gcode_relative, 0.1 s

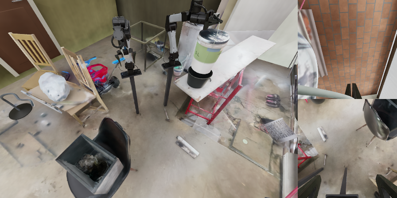R 269 -274 321, 49 0 -87, -1 -100 -1, 92. L 322 341 520, 83 55 8, -6 -5 100, 4. Camera 981 -344 810, -59 18 -79, 31 95 -1

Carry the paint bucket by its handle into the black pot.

T1 G91 G1 X0.0 Y0.0 Z0.0 A0.0 B0.0 C0.0 S92.2
T2 G91 G1 X0.1 Y-0.7 Z-12.0 A0.0 B0.0 C0.0 S0.0
